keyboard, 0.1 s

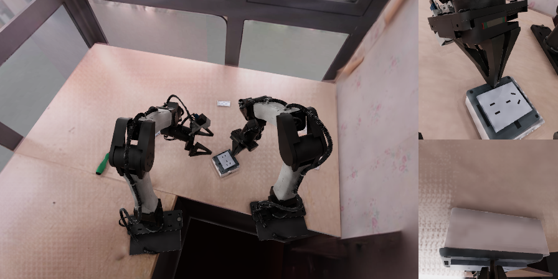R 83 809 374, -43 82 -37, 66 1 -75, 5. L -16 762 401, 91 38 -18, -8 -28 -96, 94. Camera 865, -2 88 48, 100 2 0

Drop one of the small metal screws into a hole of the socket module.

R> x5
